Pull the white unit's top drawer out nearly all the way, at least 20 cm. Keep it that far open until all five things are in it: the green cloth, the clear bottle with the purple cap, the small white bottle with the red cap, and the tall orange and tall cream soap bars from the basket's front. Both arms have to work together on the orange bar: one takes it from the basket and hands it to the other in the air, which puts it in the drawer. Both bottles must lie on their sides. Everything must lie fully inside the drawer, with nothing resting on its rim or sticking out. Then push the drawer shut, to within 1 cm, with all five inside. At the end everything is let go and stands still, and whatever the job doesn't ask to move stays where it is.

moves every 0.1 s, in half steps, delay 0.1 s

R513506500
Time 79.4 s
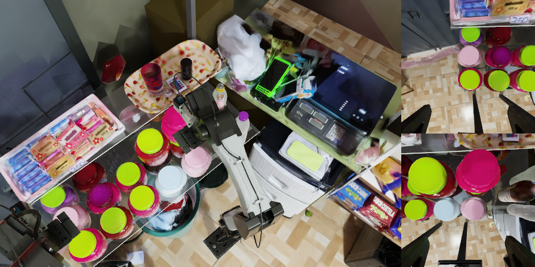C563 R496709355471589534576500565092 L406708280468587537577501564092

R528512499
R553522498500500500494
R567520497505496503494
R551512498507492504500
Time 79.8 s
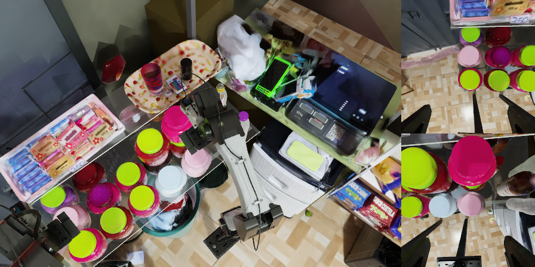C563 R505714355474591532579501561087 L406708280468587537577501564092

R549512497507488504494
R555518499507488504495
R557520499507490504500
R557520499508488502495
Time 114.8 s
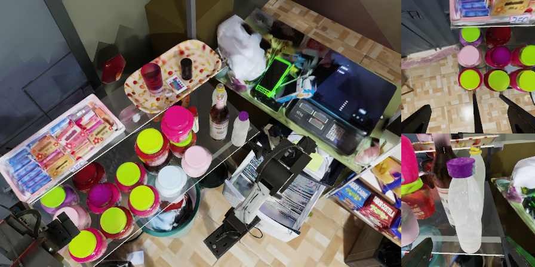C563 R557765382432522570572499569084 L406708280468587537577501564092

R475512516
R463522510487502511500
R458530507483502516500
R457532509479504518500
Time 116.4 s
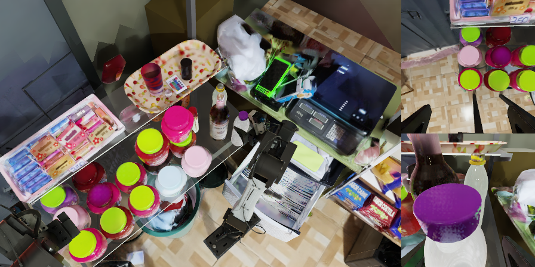C563 R544765397432520571571494570064 L406708280468587537577501564092

R492546485485504508460
R493546483485504508460
R492544485485502508460
R492544485483504507460
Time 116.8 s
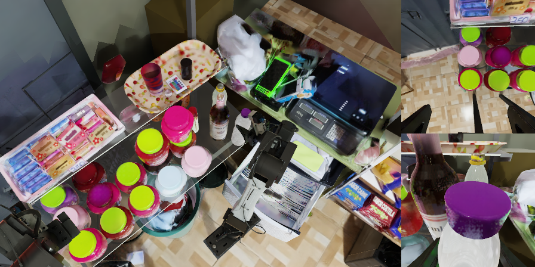C563 R544765397432519571571493570060 L406708280468587537577501564092

R494530486485504508490
R494516486485504508490
R494500486485504508490
R496484486485504508490
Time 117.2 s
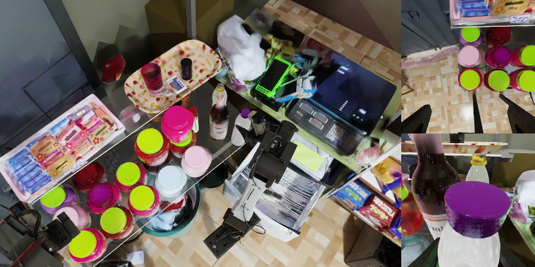C563 R544765396431520570571496570060 L406708280468587537577501564092

R497486489488504505490
R500488496495504502490
R501490498
R501490498
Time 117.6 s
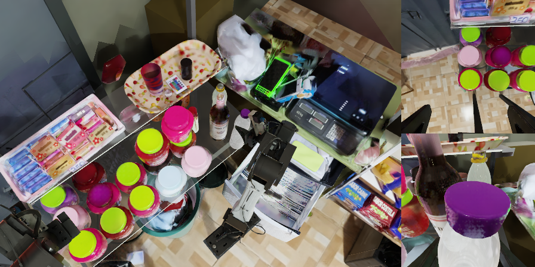C563 R543765395432522570571501570060 L406708280468587537577501564092

R501490498
R501490498
R501490498
R500490500
R502490501
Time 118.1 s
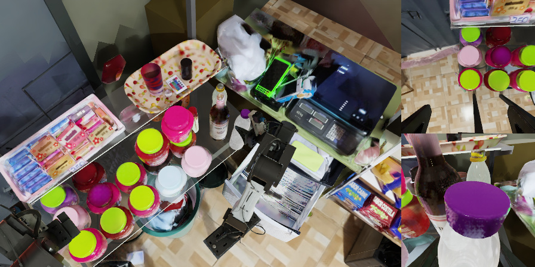C563 R543765395433523570573503569060 L406708280468587537577501564092

R501490503
R499490502
R499490502
R499490502
R499492502
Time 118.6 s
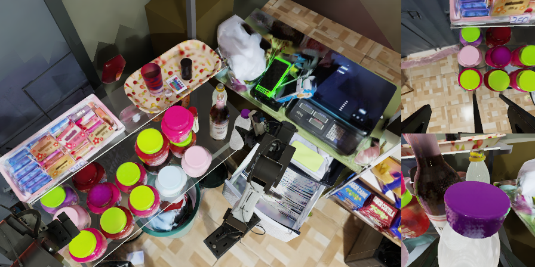C563 R544764395433523571573503568060 L406708280468587537577501564092

R499492502
R499494502
R499494502
R499494502
R499494502
R500496500
R500496500
R502496501
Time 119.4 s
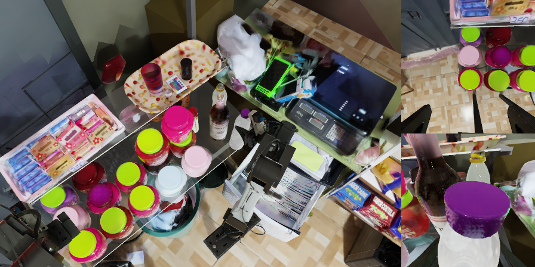C563 R543764395433523570573503569060 L406708280468587537577501564092

hold
hold
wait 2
R512498499498500495490
R522496496495500493490
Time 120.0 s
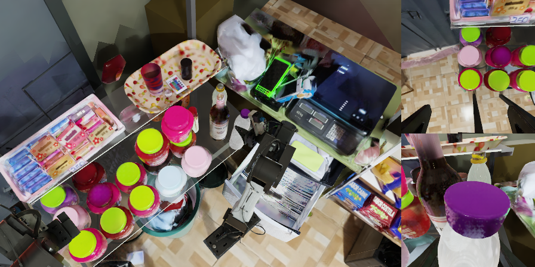C563 R543764394432524569572505569060 L406708280468587537577501564092

R536492496496500486490
R548488498501500480490
R557488499503502477490
R560492498502500474490
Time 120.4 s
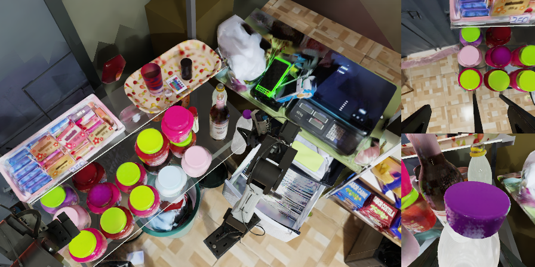C563 R547764392431530566571510569060 L406708280468587537577501564092

R565494492497500471490
R571498490497500467490
R575510478492498460490
R577522466484496458490
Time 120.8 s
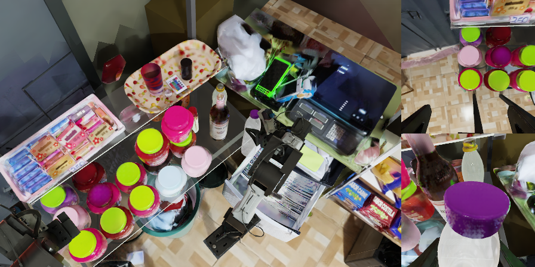C563 R555761389435541564572508569060 L406708280468587537577501564092

R571538451479492455490
R565550441474490450490
R553564429469488452490
R548566421464488452490
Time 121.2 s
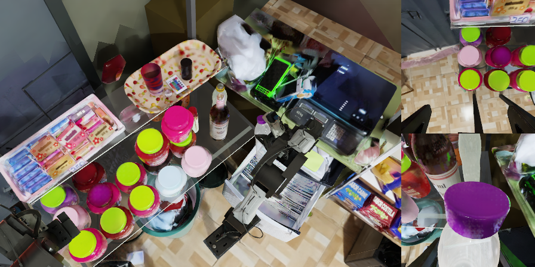C563 R563764381443561555571503571060 L406708280468587537577501564092

R547564419464490452490
R546562418464490452490
R539572412462494453490
R536584410460496456490
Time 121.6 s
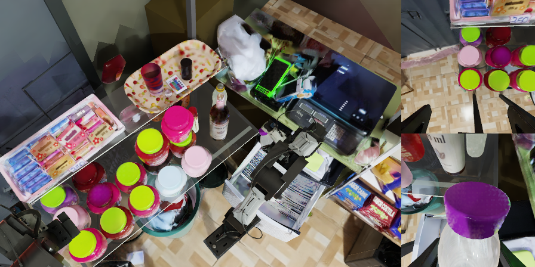C563 R569771371458580543567496574060 L406708280468587537577501564092

R526570430467498469490
R527572435469500468490
R530578439474500464490
R521568443475502471490
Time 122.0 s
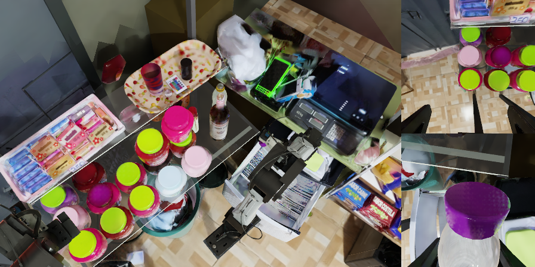C563 R574781365474591534565490576060 L406708280468587537577501564092

R518576444475502471490
R523582451477504466490
R516578452477504470490
R508586450474504473490
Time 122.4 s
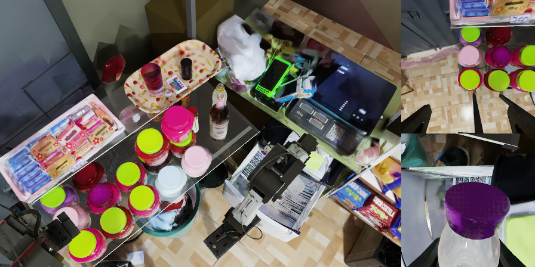C563 R579791361492595530563481576060 L406708280468587537577501564092

R513596455476506469490
R507596452475506475490
R500608444472510481490
R505612448474510480490
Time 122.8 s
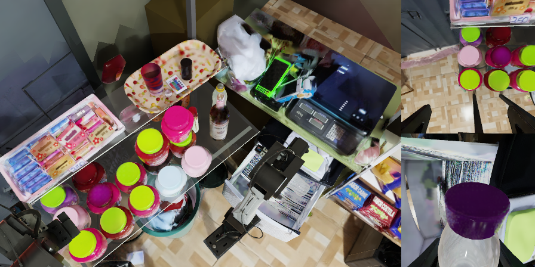C563 R583800361509595529558471576060 L406708280468587537577501564092

R501602451475510482490
R494606447475510487490
R497606455479512484490
R496602457480512487490
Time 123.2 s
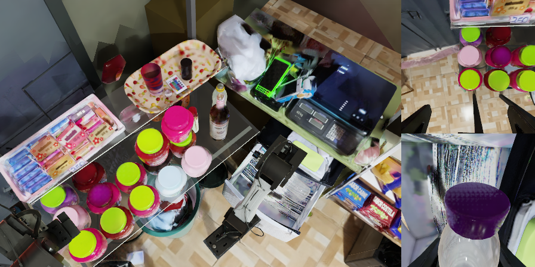C563 R586813362522593529555464575060 L406708280468587537577501564092

R490606454478512491490
R494608460481512490490
R495598463482512491490
R498598470484512492490
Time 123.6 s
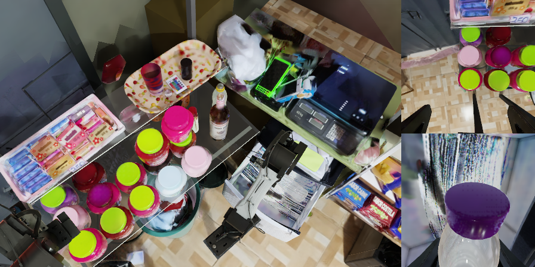C563 R585828361527593525555464575059 L406708280468587537577501564092

R509594482489512487490
R508588484490512488490
R503592477488512489490
R505598478489512487490
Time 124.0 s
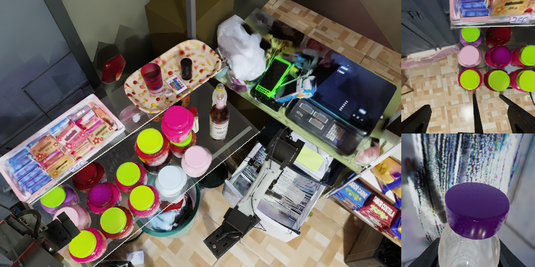C563 R587839363533591526554460574059 L406708280468587537577501564092

R505594478489512487490
R502588471488512489490
R502578470489512492490
R504572471489510492490
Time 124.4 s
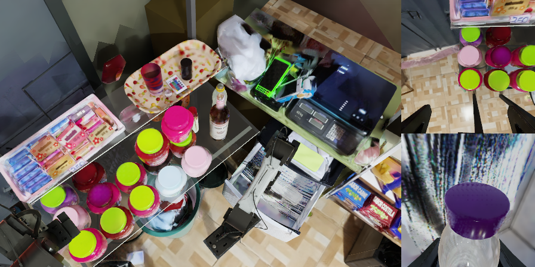C563 R588851365538589526553456573059 L406708280468587537577501564092

R502562470490510493490
R499554468489508494490
R496550464488508496490
R496546464488508498490
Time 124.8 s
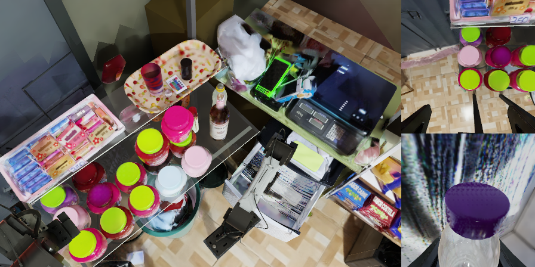C563 R590857366540588526553455572059 L406708280468587537577501564092

R496542464488508498490
R495542463489508499490
R494544460488508498490
R493546458487508500490
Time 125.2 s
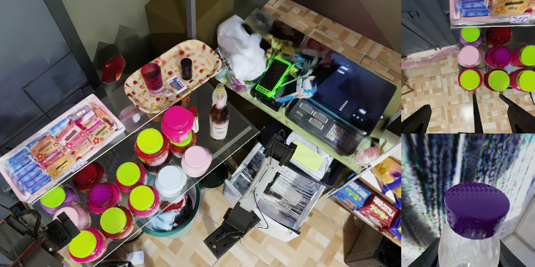C563 R590860367541588526553454572059 L406708280468587537577501564092

R492538460488508498490
R492530460489508499519
R491528457489508499519
R490528459489508499516
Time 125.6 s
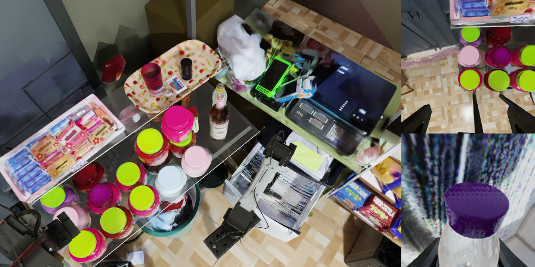C563 R591861367541587526553454572077 L406708280468587537577501564092

R489528456487508500500
R489528456487508500500
R490524463488506501500
R492514476493504501500
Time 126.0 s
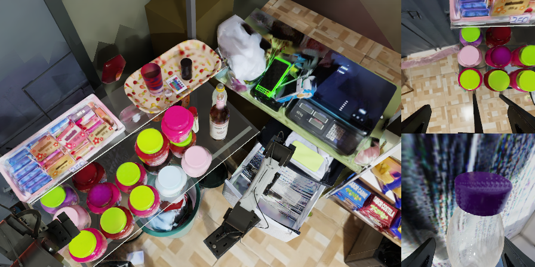C563 R590864364542588522554456572077 L406708280468587537577501564092

R496506486
R497504492
R497502494
R496502495
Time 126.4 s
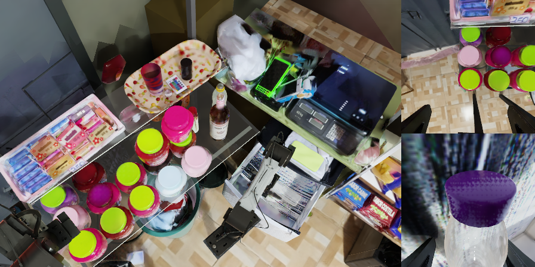C563 R590864363543588520555457572077 L406708280468587537577501564092

R496502495
R497502496
R497502496
R497502496
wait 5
R501486503
R503472504
R506446510
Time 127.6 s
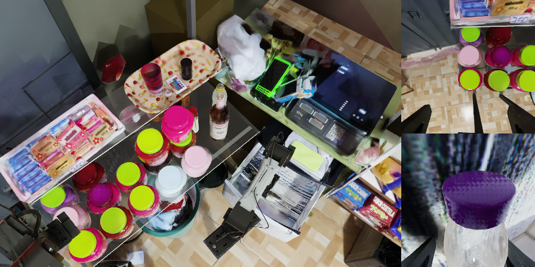C563 R589865361542589519555459573077 L406708280468587537577501564092

R514420521
R513386523510500494500
R509364518514500491500
R496354500511500492500
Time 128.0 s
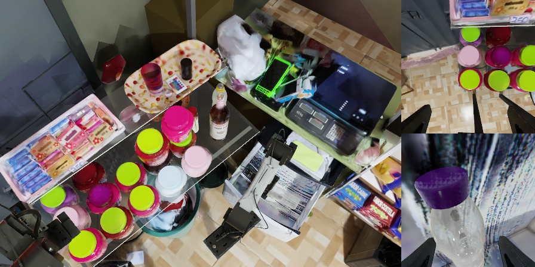C563 R586853357540590516556463574077 L406708280468587537577501564092

R488356489511500492500
R483358489512502495500
R481362492511502497500
R482370500512506499500
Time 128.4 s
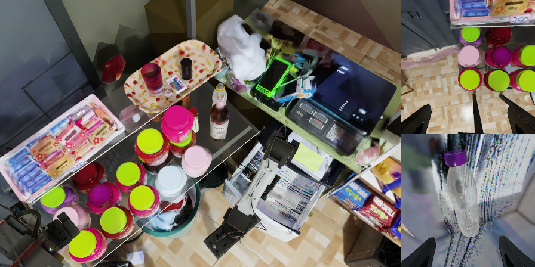C563 R581832349539591515557464574077 L406708280468587537577501564092

R482378509515508501500
R483384516517512502500
R481388519518516505500
R480390526520518508495
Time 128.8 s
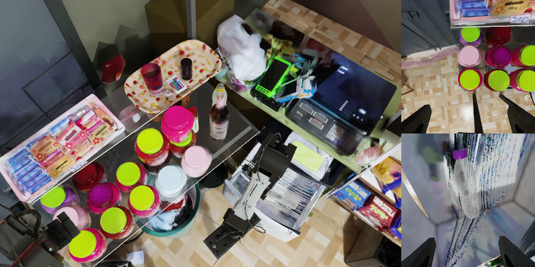C563 R576815346536593512562467572077 L406708280468587537577501564092

R477392531521522511495
R474392536523524517495
R475388548525528518500
R480374568531534519494
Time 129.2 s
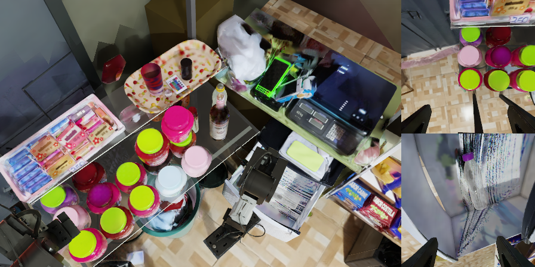C563 R569801343526596507572475564071 L406708280468587537577501564092

R476366576534536520495
R470360574534540525494
R464356572533542527500
R461354570532544528494
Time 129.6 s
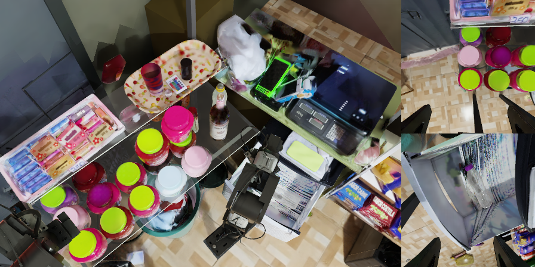C563 R563782348515599508586484549063 L406708280468587537577501564092

R457354568533544531495
R450354569533546531494
R444352568533546531500
R435354572533546531494
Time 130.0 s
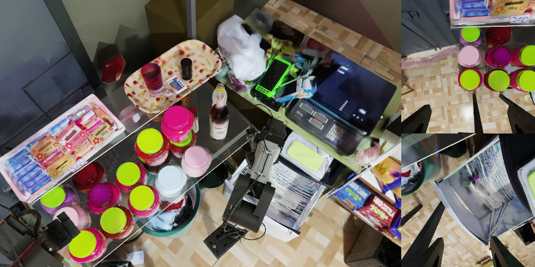C563 R556763354501599512596496528056 L406708280468587537577501564092

R429356575531546532500
R418366579532546530500
R410374581530548529500
R413400571523544526500
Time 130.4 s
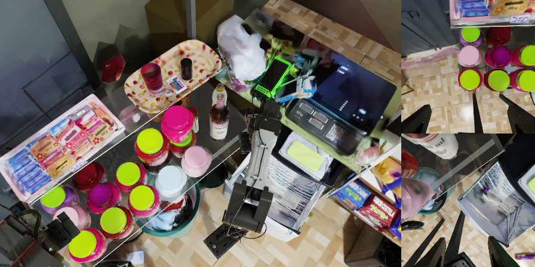C563 R543744364491597524599507509052 L406708280468587537577501564092

R423420565517540523500
R431434558513536518500
R451448542510528515500
R452450545512526511500
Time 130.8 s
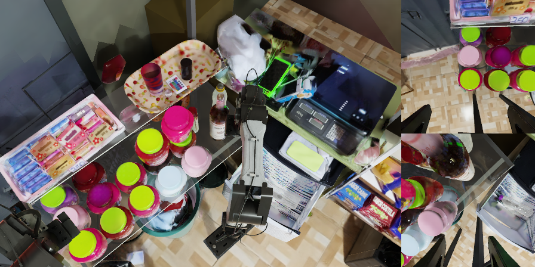C563 R531736372487595529599516495052 L406708280468587537577501564092

R448450552514526507500
R437448559515524506500
R458454550514522503500
R459454553516524504500
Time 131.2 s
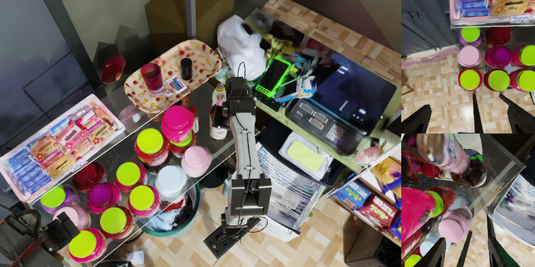C563 R521734378486594531597519486052 L406708280468587537577501564092

R452452561517524502500
R439448569519524503500
R459456553517520502500
R462460555514524503500
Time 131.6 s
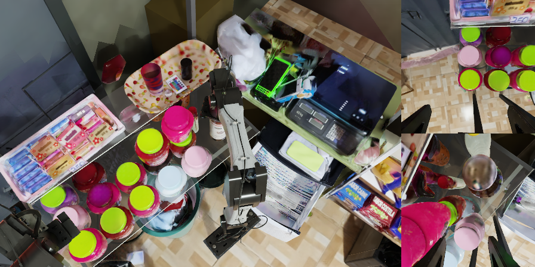C563 R512732385487593533596520479052 L406708280468587537577501564092

R457460563512526502500
R451462562510522503500
R456476558504524502500
R462482559501524503500
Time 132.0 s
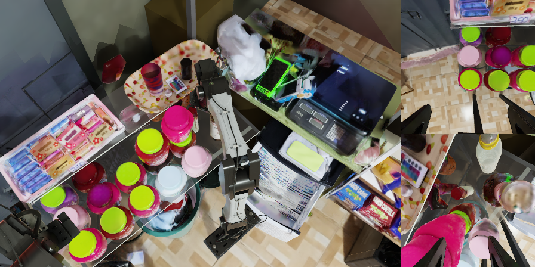C563 R505731394490594533593521470052 L406708280468587537577501564092

R469488558499524502500
R475496552496522500500
R479502548495518502500
R479506548498516504500
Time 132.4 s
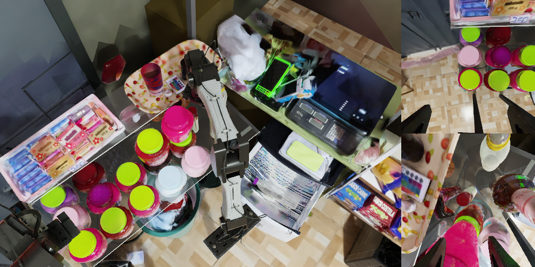C563 R500734401494597525590517459052 L406708280468587537577501564092

R484512539499512506500
R487516529501508507500
R489502517503506506500
R493496514507504508500
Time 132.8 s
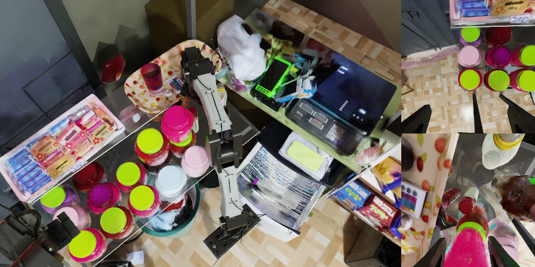C563 R499740405494598520587515454052 L406708280468587537577501564092

R493500514509502509500
R495510509504500509500
R496504503503500508500
R499492506507500508500
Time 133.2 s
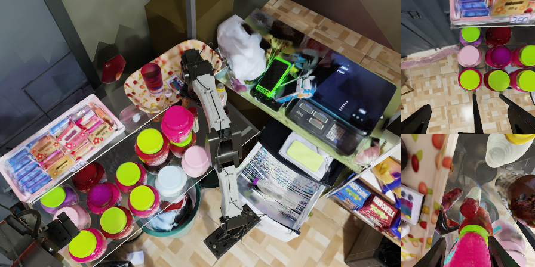C563 R497745406491598520587517454052 L406708280468587537577501564092

R501492507508500506500
R504490505508502506500
R506486506510502507500
R506480506510502507500
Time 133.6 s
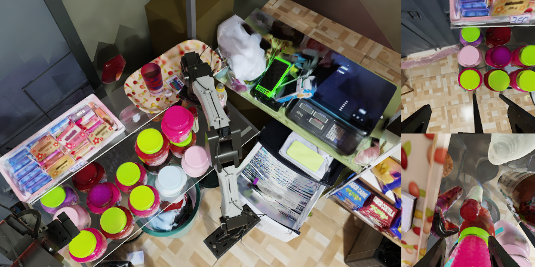C563 R497750406490598518587518454052 L406708280468587537577501564092

R506468506511502506500
R505460507512502507500
R504458509513502505500
R504458509513502505500
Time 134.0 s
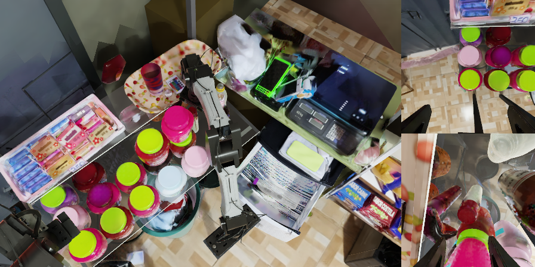C563 R497751406489598517587518453052 L406708280468587537577501564092

R505458507513500505500
R505458507513500505500
R506462506512500504500
R503472504508500502500
R501488503
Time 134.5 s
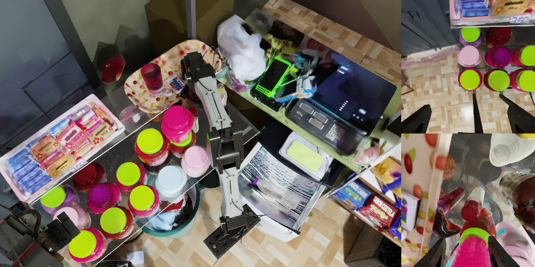C563 R498746407488597522586522453052 L406708280468587537577501564092

hold
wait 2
R499506502500506504500
R498512504498512508500
R500522500493522512495
